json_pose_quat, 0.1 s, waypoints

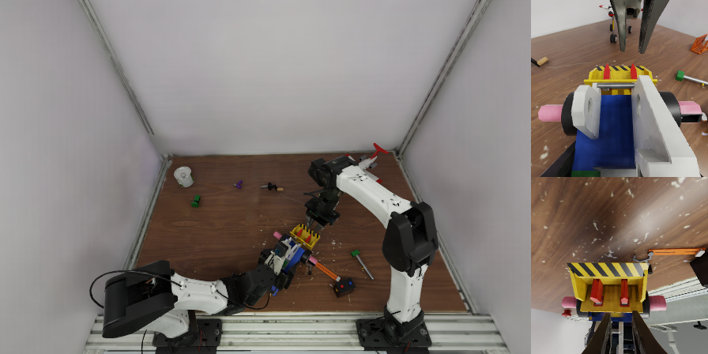R 276 -87 136, -29 30 -91, -66 -75 -3, 22. L 196 0 95, 70 -60 -39, -65 -76 1, 72. Camera -110 37 879, 64 3 -77, 1 -100 -4
{"right": {"position": [0.276, -0.087, 0.136], "rotation": [0.091, -0.914, 0.344, 0.194], "gripper": 0.022}, "left": {"position": [0.196, 0.000, 0.095], "rotation": [0.195, 0.782, -0.284, 0.519], "gripper": 0.072}}

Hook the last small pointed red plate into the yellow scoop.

{"right": {"position": [0.338, -0.081, 0.193], "rotation": [0.278, -0.942, 0.180, 0.050], "gripper": 0.038}, "left": {"position": [0.235, 0.044, 0.076], "rotation": [0.028, 0.870, 0.010, 0.491], "gripper": 0.062}}
